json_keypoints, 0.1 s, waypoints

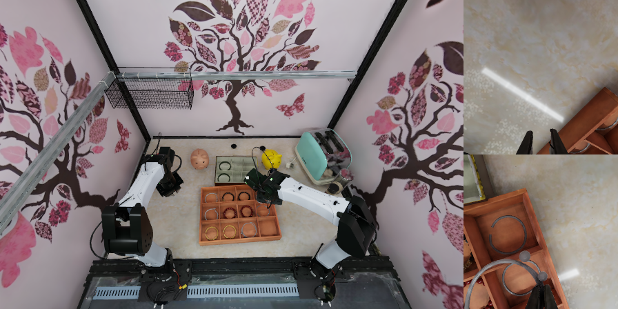R 262 -135 121, 37 -23 -90, -27 -95 14, 6. L 287 298 126, 7 0 -100, 63 -78 5, 16. Camera -123 47 883, 64 -1 -77, -1 -100 0
{"right": {"points": [217.6, -106.7, 229.5, 265.1, -122.7, 119.7, 258.2, -147.1, 123.2]}, "left": {"points": [278.3, 297.9, 245.6, 298.3, 283.5, 126.7, 275.5, 311.7, 125.0]}}

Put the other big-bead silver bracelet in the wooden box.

{"right": {"points": [158.7, -116.3, 221.2, 211.2, -135.4, 114.5, 206.4, -154.6, 117.5]}, "left": {"points": [272.1, 298.0, 251.1, 291.6, 283.3, 132.2, 269.7, 311.1, 130.5]}}
